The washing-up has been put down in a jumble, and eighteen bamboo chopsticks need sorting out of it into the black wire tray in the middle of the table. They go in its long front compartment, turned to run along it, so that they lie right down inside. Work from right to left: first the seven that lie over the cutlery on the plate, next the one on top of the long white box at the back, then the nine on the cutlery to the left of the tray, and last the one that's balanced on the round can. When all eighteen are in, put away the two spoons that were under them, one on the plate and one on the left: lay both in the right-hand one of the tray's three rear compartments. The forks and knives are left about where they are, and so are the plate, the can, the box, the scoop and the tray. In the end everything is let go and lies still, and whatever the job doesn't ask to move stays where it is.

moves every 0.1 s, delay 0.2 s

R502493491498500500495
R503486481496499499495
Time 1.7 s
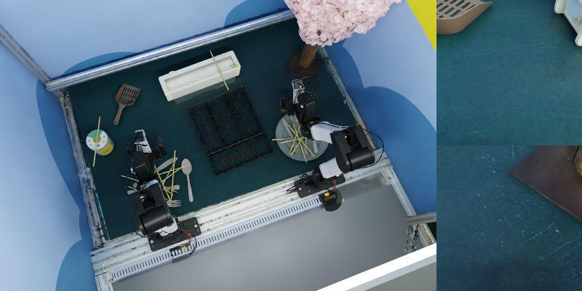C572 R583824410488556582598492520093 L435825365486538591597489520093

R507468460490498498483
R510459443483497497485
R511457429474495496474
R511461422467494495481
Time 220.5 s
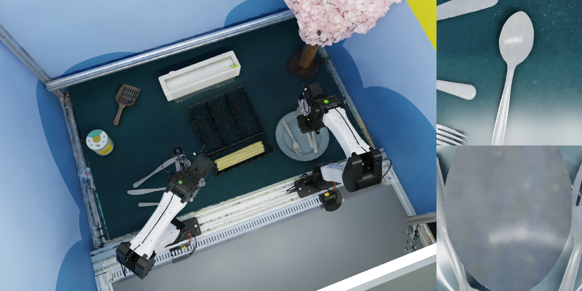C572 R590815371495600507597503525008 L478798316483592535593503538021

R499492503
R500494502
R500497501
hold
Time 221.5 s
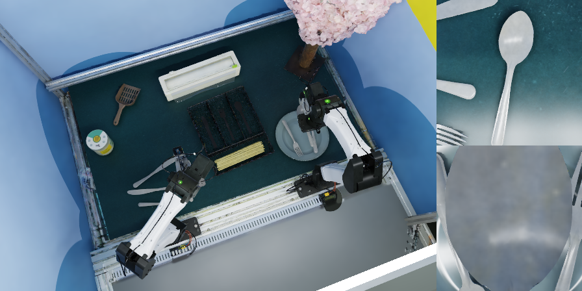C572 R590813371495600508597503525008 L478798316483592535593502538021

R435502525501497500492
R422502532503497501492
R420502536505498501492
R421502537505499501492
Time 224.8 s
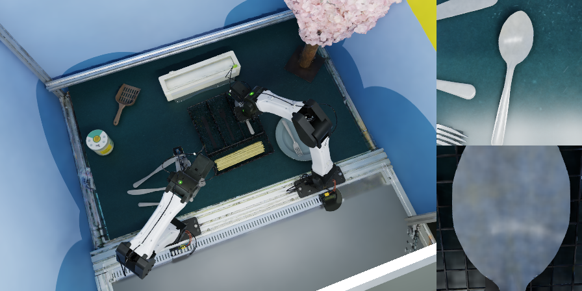C572 R532835391492599512592503540018 L478798316483592535593502538021

R500489500
R500479500
R504454500 L499511501500501500500
R505429502 L499523502500503500500
R524421501503501503500 L498550504500508500500
R545425497503502502500 L498571506500512500500
R572447491500503500500 L500582510501514499500
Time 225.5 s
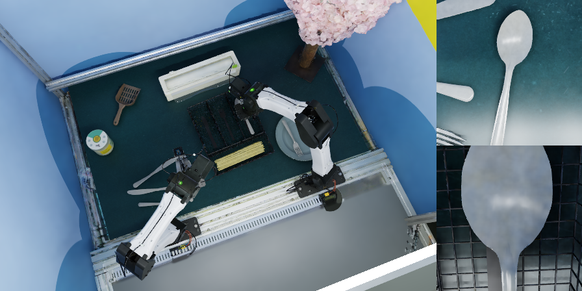C572 R533829391494599511592502540018 L478800316484592536593502537021

R588468488498502497500 L504581516504516498500
R591482485497501497505 L507561523506513497500
R586483485498499498505 L509542527508509496500
R564484489500496500500 L510519526508506496500
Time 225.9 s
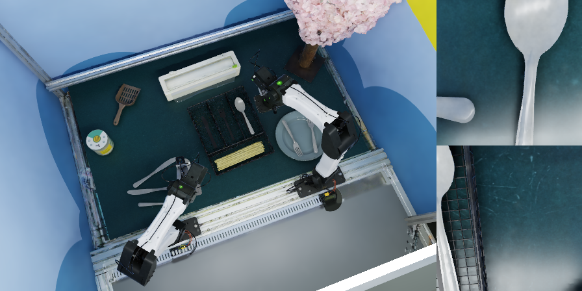C572 R554809390492598516594502534019 L474829314485594531596507526021

R546486491500495501500 L508508518507504496500
R522492493499494501500 L505503510505502498500
R508496493499494502500 L501504504
R501497495499495502500 L499506500
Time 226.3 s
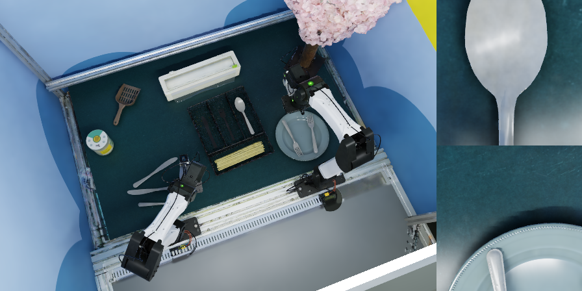C572 R576805388495598517595500530022 L476835320489592537598503520021

R501496496499496502500 L499506498
R501495497500498502500 L499505498
R501495498500498503500 L499503499
R500495498
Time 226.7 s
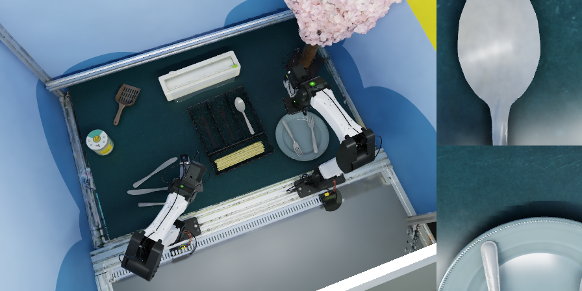C572 R577805387495599515594500534022 L476836321490592539598502520021

R500496499
R499498499
hold
hold
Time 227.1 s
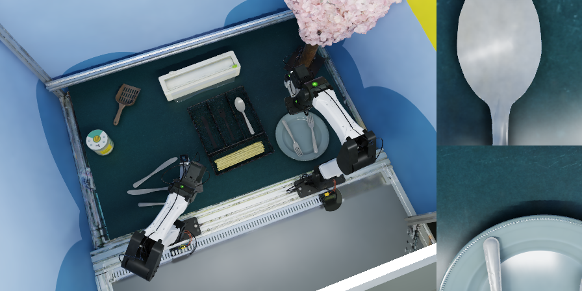C572 R577804387492599515593502536022 L476837321490592539598502520021

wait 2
L499504501
L498509503499499500500
L497511504
L498511506
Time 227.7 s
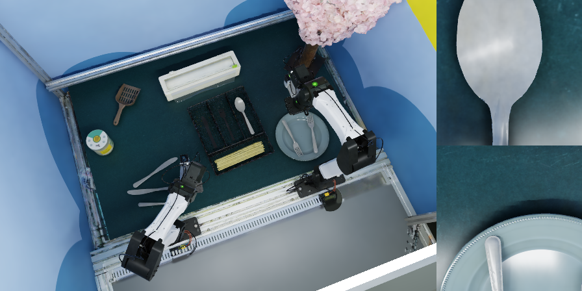C572 R577804386492599515593502536022 L476837321490592538598503520021

L500507507
L502506507
L503503506
L503501504
